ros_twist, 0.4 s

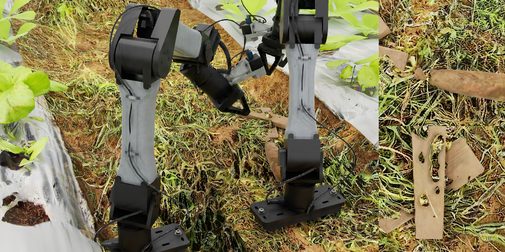R 384 -331 160, 8 10 -99, 54 -84 -4, 75. L 232 -167 134, -10 -70 -71, -99 12 2, 0. Camera -835 407 763, 81 -33 -49, -38 -93 0

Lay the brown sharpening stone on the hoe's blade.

finished: true
